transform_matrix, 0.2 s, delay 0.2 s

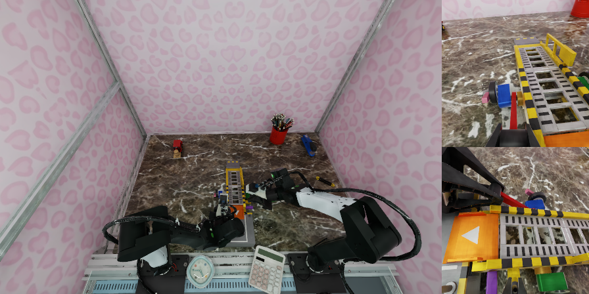R 239 -66 83, 10 78 -62, 99 -10 4, 6. L 221 60 79, 91 -9 -40, -11 -99 -4, 22. Camera -122 59 876, 65 1 -76, -1 -100 -2
right matrix: 0.025 0.995 0.101 0.239 0.616 -0.095 0.782 -0.066 0.787 0.043 -0.615 0.083; gripper: 0.006
left matrix: 0.390 -0.110 0.914 0.221 -0.076 -0.993 -0.086 0.060 0.918 -0.036 -0.396 0.079; gripper: 0.022

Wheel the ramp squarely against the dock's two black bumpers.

right gripper: 0.003
left matrix: 0.388 -0.109 0.915 0.220 -0.078 -0.993 -0.086 0.060 0.919 -0.038 -0.393 0.079; gripper: 0.036
